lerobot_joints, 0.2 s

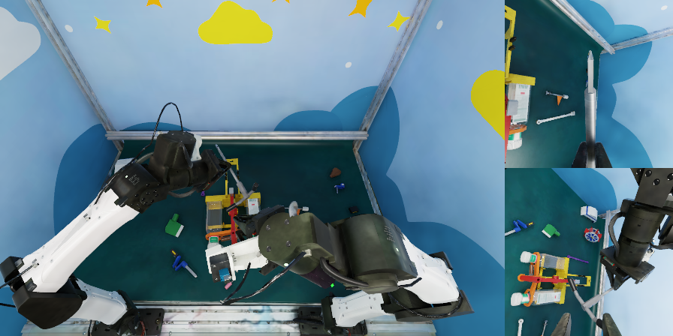R joints 90 74 116 -79 33 -46, 104 -42 442, 55 65 -52, 60 12 79, 25. L joints -43 85 99 -44 3 -68, 312 4 366, 59 -62 -52, 8 -59 80, 6. Camera -99 -61 871, 63 -1 -78, -1 -100 0
{"right_j1.pos": 89.8, "right_j2.pos": 74.3, "right_j3.pos": 116.0, "right_j4.pos": -78.7, "right_j5.pos": 32.8, "right_j6.pos": -45.7, "right_grip.pos": 28, "left_j1.pos": -43.1, "left_j2.pos": 85.2, "left_j3.pos": 99.1, "left_j4.pos": -44.4, "left_j5.pos": 3.3, "left_j6.pos": -68.0, "left_grip.pos": 7}

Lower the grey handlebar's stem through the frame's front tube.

{"right_j1.pos": 84.8, "right_j2.pos": 78.0, "right_j3.pos": 110.7, "right_j4.pos": -77.7, "right_j5.pos": 33.9, "right_j6.pos": -56.4, "right_grip.pos": 28, "left_j1.pos": -43.1, "left_j2.pos": 85.5, "left_j3.pos": 99.2, "left_j4.pos": -44.9, "left_j5.pos": 3.2, "left_j6.pos": -68.2, "left_grip.pos": 0}
